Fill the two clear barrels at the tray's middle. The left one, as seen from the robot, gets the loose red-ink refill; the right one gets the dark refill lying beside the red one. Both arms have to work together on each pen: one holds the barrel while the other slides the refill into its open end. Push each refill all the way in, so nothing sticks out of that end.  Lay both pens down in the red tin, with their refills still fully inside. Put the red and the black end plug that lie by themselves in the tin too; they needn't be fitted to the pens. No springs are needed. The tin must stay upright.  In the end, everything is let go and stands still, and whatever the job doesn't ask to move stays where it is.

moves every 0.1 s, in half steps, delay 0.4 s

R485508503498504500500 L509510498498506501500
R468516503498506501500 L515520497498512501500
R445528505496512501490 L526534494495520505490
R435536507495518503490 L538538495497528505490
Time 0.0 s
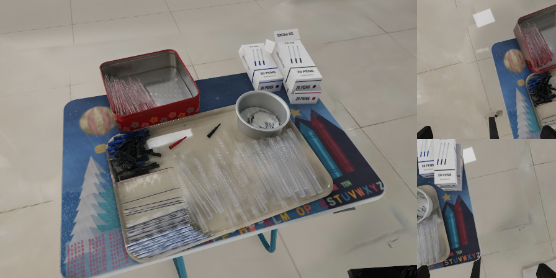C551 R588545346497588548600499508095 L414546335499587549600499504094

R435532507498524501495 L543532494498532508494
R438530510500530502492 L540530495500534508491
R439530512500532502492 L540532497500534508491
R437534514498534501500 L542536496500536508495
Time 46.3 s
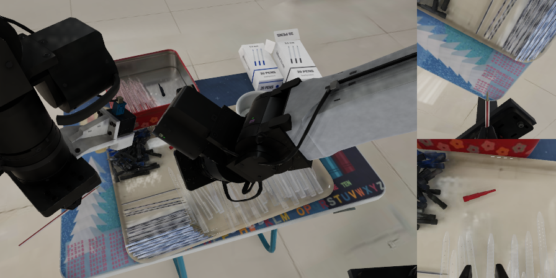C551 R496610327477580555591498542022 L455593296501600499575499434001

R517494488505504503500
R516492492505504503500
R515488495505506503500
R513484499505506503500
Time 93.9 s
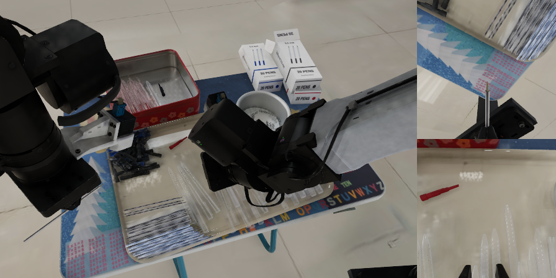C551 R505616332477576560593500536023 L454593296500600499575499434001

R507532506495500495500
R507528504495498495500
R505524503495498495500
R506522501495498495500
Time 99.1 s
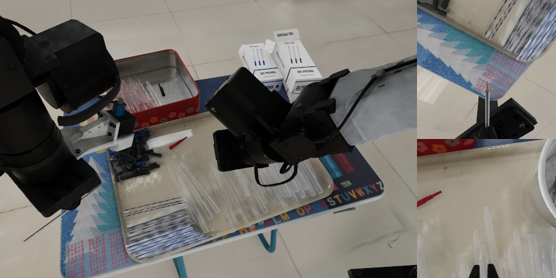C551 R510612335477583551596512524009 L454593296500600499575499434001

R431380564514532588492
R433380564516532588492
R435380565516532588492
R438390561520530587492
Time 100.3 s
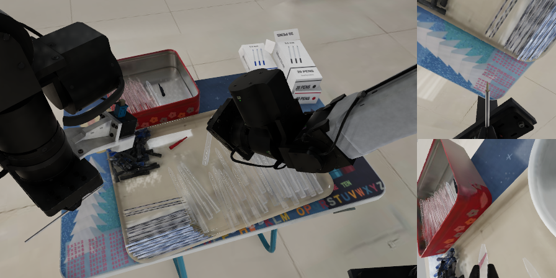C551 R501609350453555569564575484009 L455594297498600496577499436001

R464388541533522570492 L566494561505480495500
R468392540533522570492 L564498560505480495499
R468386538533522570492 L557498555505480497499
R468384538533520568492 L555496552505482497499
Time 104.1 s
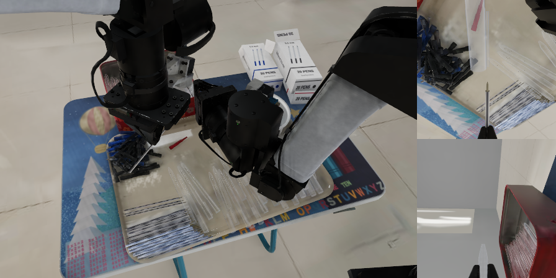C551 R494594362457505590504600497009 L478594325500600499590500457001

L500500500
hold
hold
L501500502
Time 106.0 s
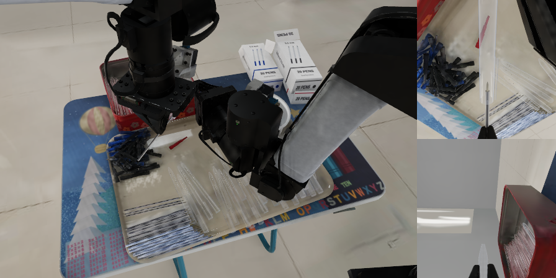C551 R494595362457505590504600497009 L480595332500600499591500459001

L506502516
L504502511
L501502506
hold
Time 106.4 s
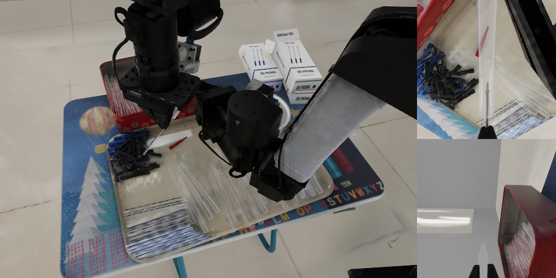C551 R494595362457505590504600497009 L481595334500600499591500460001

hold
hold
L500500500500502500517
L500500500500502500516
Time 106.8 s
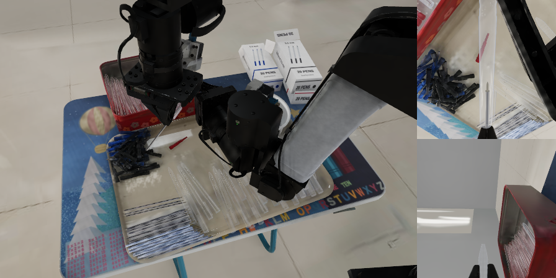C551 R494595362457505590505600497009 L482595336500600499591500460001

L500500500500502500512
hold
hold
hold
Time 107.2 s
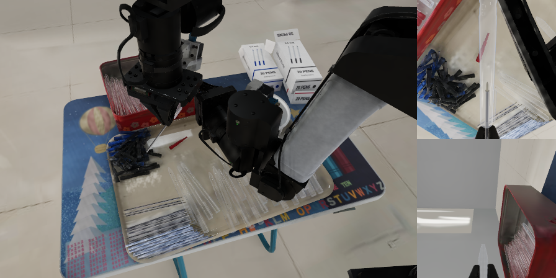C551 R494595362457505590505600497009 L482595336500600499591500459016

L495496488502500499500
L489492477507500498500
L477494451519500490500
L469488431535500484500
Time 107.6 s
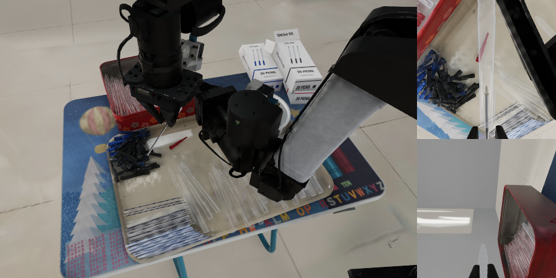C551 R494595362457505590505600497009 L482595336500600499591500458017

L479480450537500482500
L494478466542500479493
L500488482540498479493
L493502470535496484500
L497494477532496485500
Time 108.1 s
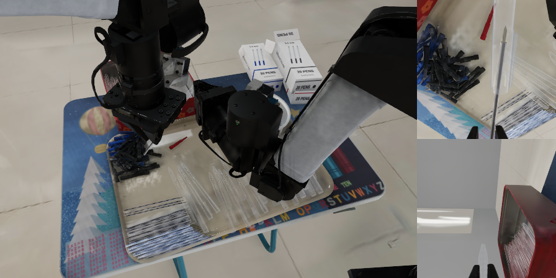C551 R494595362457505590505600497009 L475597326501600503591500458017

L502496490528496484500
L503504497524496487500
L501508496519496490500
L505506495519498490500
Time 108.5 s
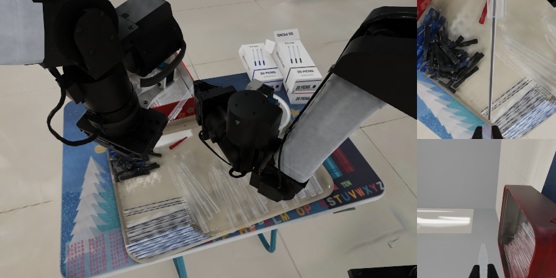C551 R494595362457505590505600497009 L473596319508598517590500457010

L506500499516498492500
L507502504514498491490
L508506508512498493490
L507512506510498494500
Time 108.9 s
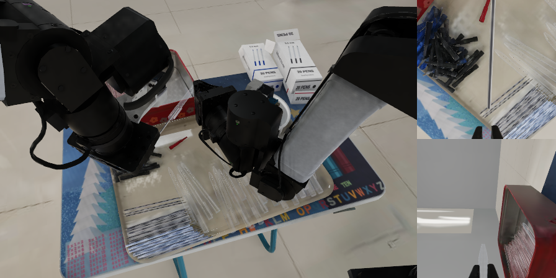C551 R494595362457505590505600497009 L471597316511596525590501457010

L507508506508498494500
L507504506508498494500
L507500504508498494500
L505500503507498496500
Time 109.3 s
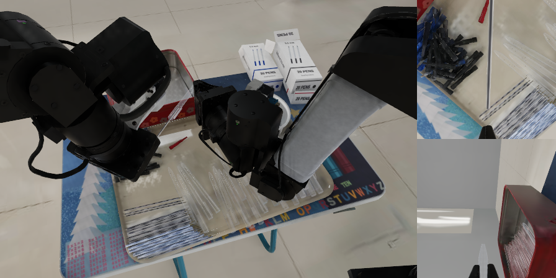C551 R494595362457505590505600497009 L471599316512595528590501457000

L504500501507498496500
L504500501507498496500
L504498501505498495500
L505494503505500497500
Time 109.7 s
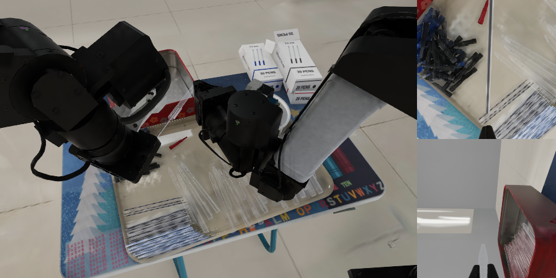C551 R494595362457505590505600497009 L472599316513595529590500457000

L503496503
L501498502
hold
hold
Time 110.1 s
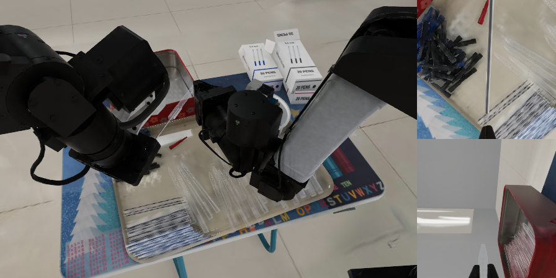C551 R494595362457505590505600497009 L472600316514594531591500458000

hold
L502500507
L503498513
L511496529
L518492543
L528488556
L531486561
L531488561
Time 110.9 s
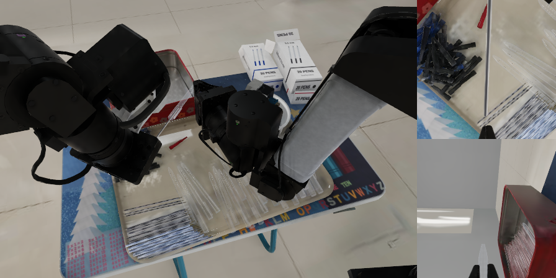C551 R494595362457505590505600497009 L473600317514594531591500458000

L531490559
L523494541
L522496536
L519498533
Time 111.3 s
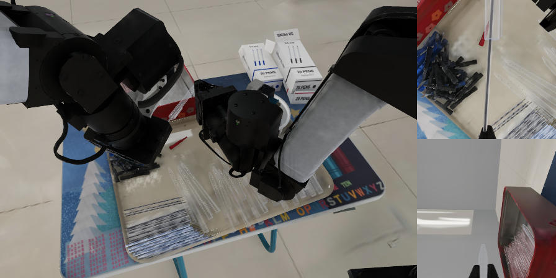C551 R494595362458505591505600497009 L476598325513594532591501459000

L519498533
L516500528
L513500524
L513500524
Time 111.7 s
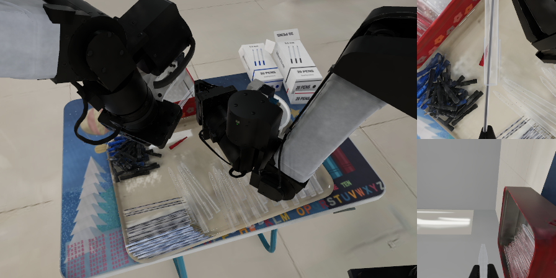C551 R494595362458505591505600497008 L479597331513594532591502458000

L514500526
L512502526
L511502523
L509502521
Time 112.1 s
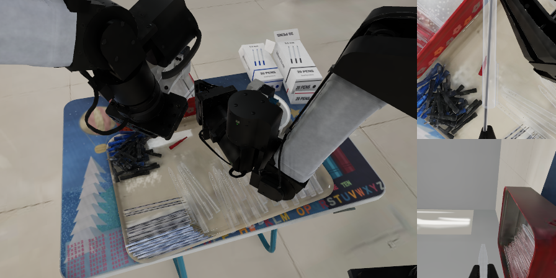C551 R494595362458505591505600497008 L480597334513594532591501458000

L508502516
L507502512
L506504510
L504502509
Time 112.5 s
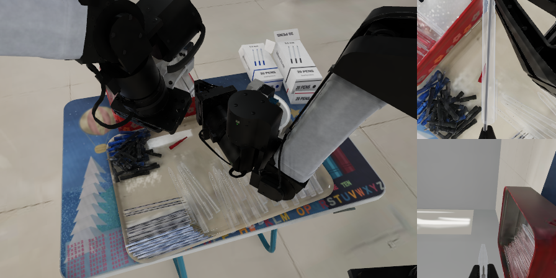C551 R494595362458505591505600497008 L482597336514594532591501458000

L504502509
L504502509
L504504507
L503502505
L503500505
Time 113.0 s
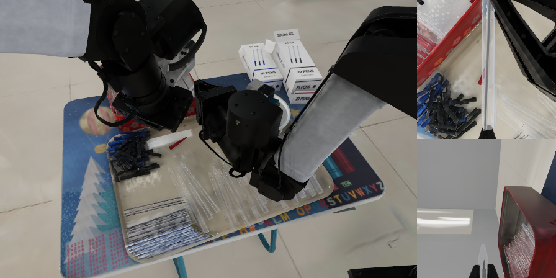C551 R494595362458505591505600497008 L482597337514594532591501458000

L503498505
L501498504
L501498504
L501498504
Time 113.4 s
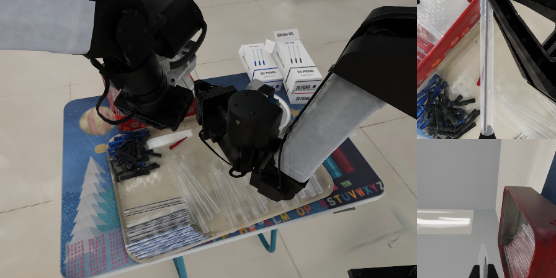C551 R494595362458505591505600497008 L482598337514594530590500457000

L501498504
L501498504
L501498504
L501498504
L502498507
L504498509
L504498509
L504498507
R497500497 L502498507
R495500497 L501498504
R497500497 L501498504
R497500497 L501498504
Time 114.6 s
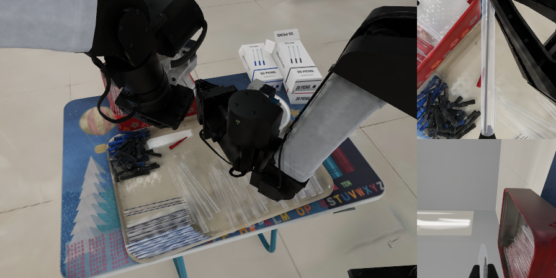C551 R495595363459505591504600496008 L483598338514594530590500457000

R497500497 L501498504
R497500497 L501498504
R497500497 L501498504
R497500497 L501498504
R497500497 L501498504
R497500497 L501498504
R497500497 L501498504
R497500497 L497496495
R497500497 L492494484
R497500497 L477492459502498499514
R497500497 L460488435502498499507
L461488433500500500505
R510500509495502497492 L450490424495500503510
R521502517491506494492 L436502417492500506514
R519500515488504491492 L421512401487500509508
R521492515484500488492 L410506404487504509522
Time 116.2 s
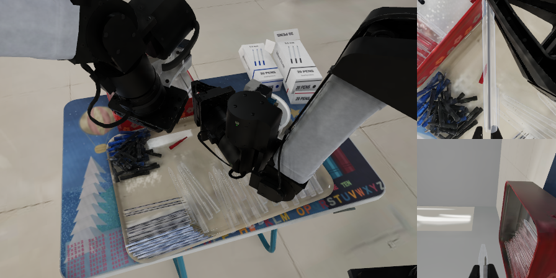C551 R492594360454504589503600497009 L480595335517592535591499458006

R521490515479494483492 L403502415487506509521
R519494515474492479492 L398504420485510511511
R518504512471490477492 L400506419483514510524
R514512512467488474492 L405508418482518508524
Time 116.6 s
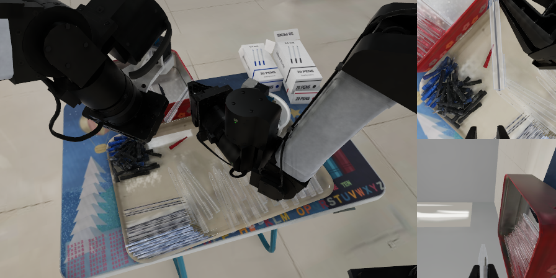C551 R491593360452508587505600494009 L473591328519590539591498458029

R512512511467488474492 L407510416482522508513
R514510512476492480492 L439520422478522507500
R514506510476492480492 L447520421478524505522
R514506510473490477492 L445518421477526503522
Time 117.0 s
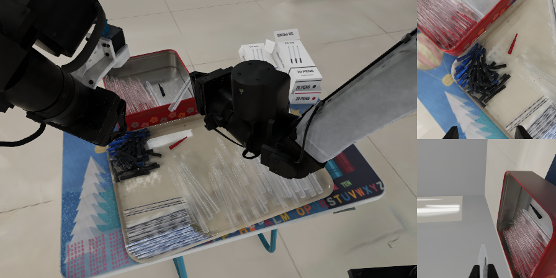C551 R492589361447518583512598486008 L459586326518588543592501460057

R516494512473490477492 L432510422480524499512
R518480512469486474492 L446504423482526498510
R519482509464482469492 L470502427482530496510
R517490508461478464492 L498504438485528492506
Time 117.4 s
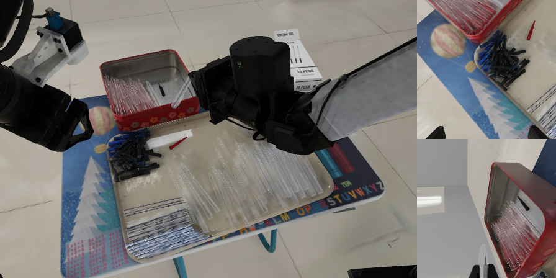C551 R492590361442533575522594475008 L446583323516588544591504458079

R518500504462474460492 L517510445485524492500
R512518503468470455492 L529514449484520490500
R504538507473466450492 L530514454484516490500
R495562513481464444492 L527514455486512490500
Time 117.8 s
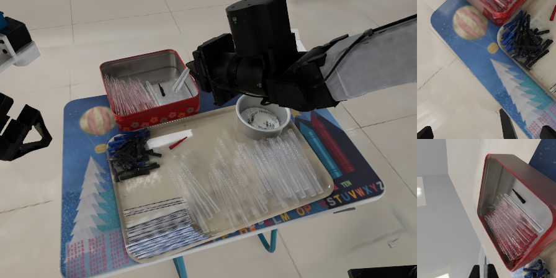C551 R490585364439548564532588465008 L433581319514589542590506457094

R494570515485462443492 L527512457486510490500
R498562518495464443492 L521512462488506491500
R501550521506464448492 L516514469487504493500
R505544524516466448492 L509514478489502495500
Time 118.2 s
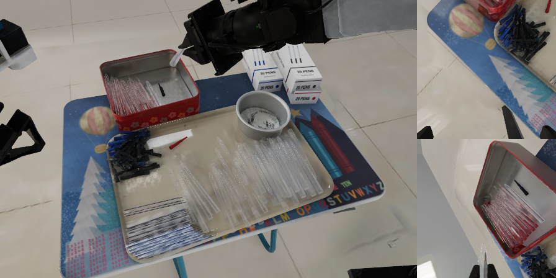C551 R487579367438562548549579462008 L432581317517590541587506452094

R506542526524468450492 L506512485492502498500
R505540530528468451492 L502510492
R503538532532468452492 L500506498
R501536537534470453492 L498502501
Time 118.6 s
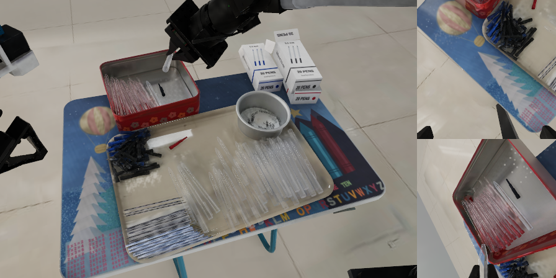C551 R481585371444575536572565476008 L435581313521590537586501449094

R503532540536470451492
R504532542538472452492
R504532542538470452492
R504532544538472454492
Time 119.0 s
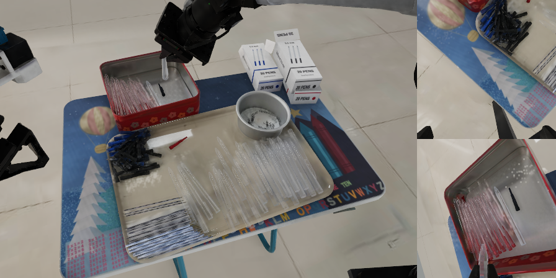C551 R477589373450579536584554498008 L436582312522591535586499448094

R503532548538472454492
R500536549535474455492
R498538553533476456492
R498544553528480459492
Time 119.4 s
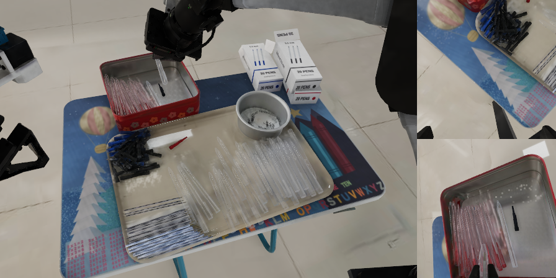C551 R473591377455579541589541519008 L436582312522591535585499448094

R500550553526484461492
R508562543521492464492
R514570536517498465492
R521558526511502472492
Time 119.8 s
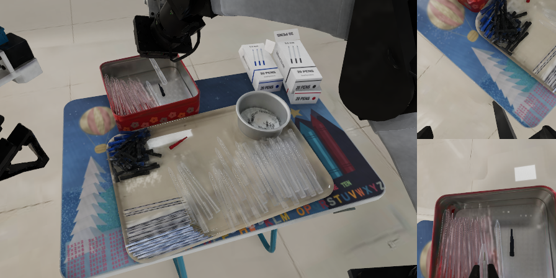C551 R468594384459577548589522540008 L436582312522591535585499448094

R521552524509506478492
R524546520509510481492
R524544522508512483492
R522546522508512483492
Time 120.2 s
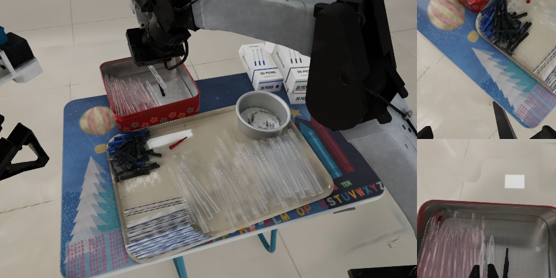C551 R465601387463578551588511547008 L436582312522591535585499448094

R522552520506510485492
R522546518505510487492
R522540520505510489492
R524540518505510489492
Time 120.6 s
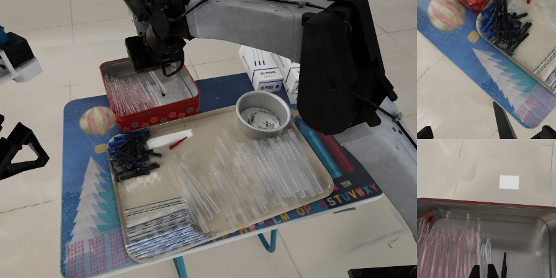C551 R465606388467578553588506546008 L436582312522591535585499448094

R525540516505510489492
R525544514503508486492
R525544514503508486492
R523536516503508488492
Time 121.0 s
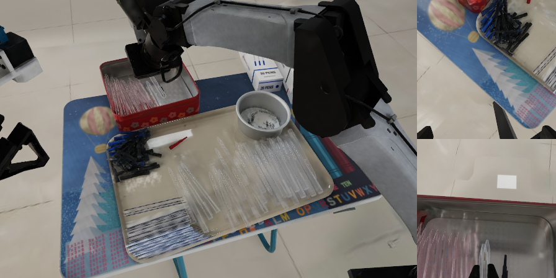C551 R465608389468578554589505546008 L436582312522591535585499448094

R523534516503508488492
R525534514503508488492
R523530514503508488492
R523528514503508488492
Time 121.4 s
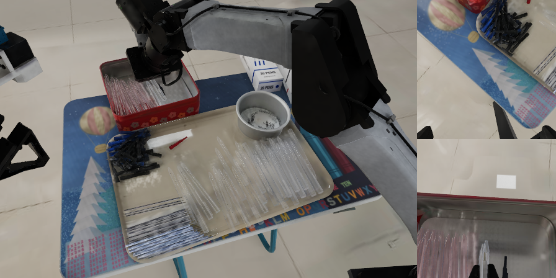C551 R465610389468578554589505546008 L436582312522591535585499448094

R525528514503508488492
R522526511502508490492
R518516510502506492492
R513508507501504494492
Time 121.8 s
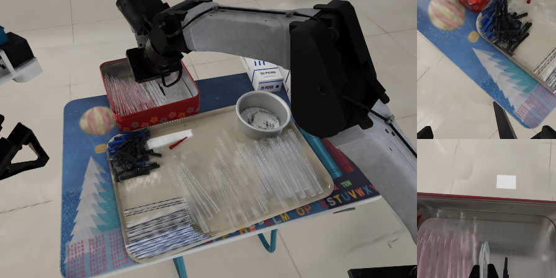C551 R465611389469578554589504545008 L436582312522591535585500448094

R507502504
R504500501
hold
R500496500
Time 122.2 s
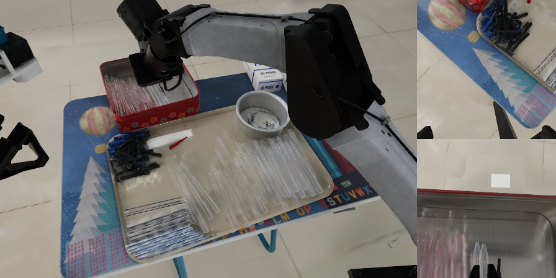C551 R467614390474579556590500543008 L436582312522591535585500448094

R500494500
R498494500
R498494501
R498494501
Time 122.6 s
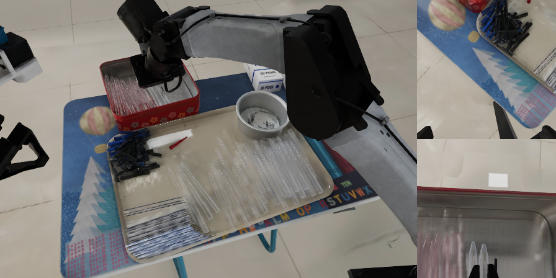C551 R468615390475579556591499542008 L436582312522591535585500448094

R498496500
hold
hold
R500506500
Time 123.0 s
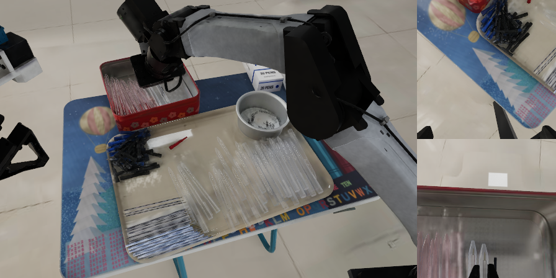C551 R468615390475579556590499543008 L436582312522591535585500448094

R500510500
R500516500
R500522500
R500522500500500502514
R500520498500500502509
R500514500500500502506
R500510500
R498506501
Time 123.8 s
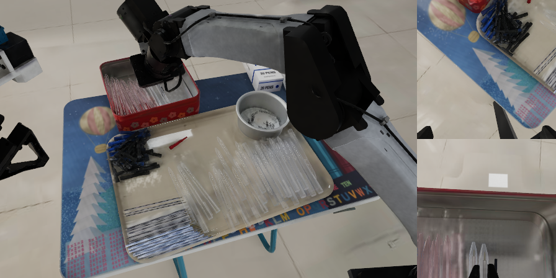C551 R468615390475579556590499543009 L436582312522591535585500448094

R498506500
R500506500
R500506498
hold
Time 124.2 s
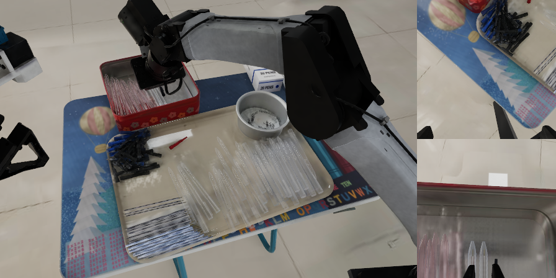C551 R468616390475579556590499543016 L436582312522591535585500448094

R498488501
R498478501
R500452500
R501426496
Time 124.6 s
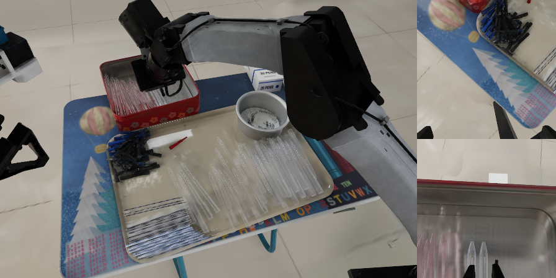C551 R468618390475579556590499543016 L436582312522591535585500448094

R512400476
R525382457
R539386433
R542388426
